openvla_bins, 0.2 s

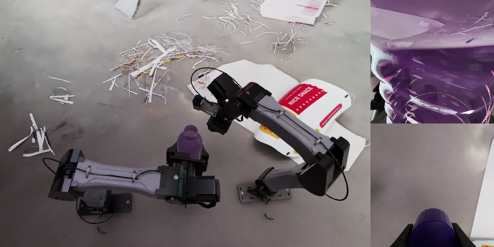R 105 1 800, -26 29 92, 47 -79 38, 46. L 14 73 714, 14 -63 77, -99 -14 6, 78. Camera 898, -2 -49 -87

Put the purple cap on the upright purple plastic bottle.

127 127 120 129 122 119 108 130 136 145 137 124 126 196
